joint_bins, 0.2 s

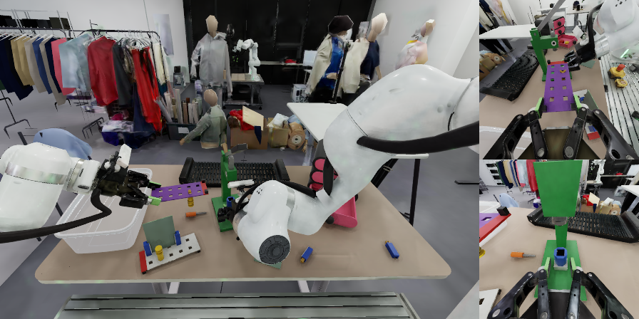R joints 12 14 38 -136 -131 135 147, 465 14 56, 87 26 -43, 29 -96 0, 44. L joints -40 -31 38 -160 -64 138 122, 408 240 157, 25 -83 -49, -96 -29 0, 71. Camera -118 11 589, 86 -3 -50, -2 -100 2

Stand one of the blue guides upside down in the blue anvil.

128 110 132 116 139 135 127 132 128 128 128 128 128 128 128 93
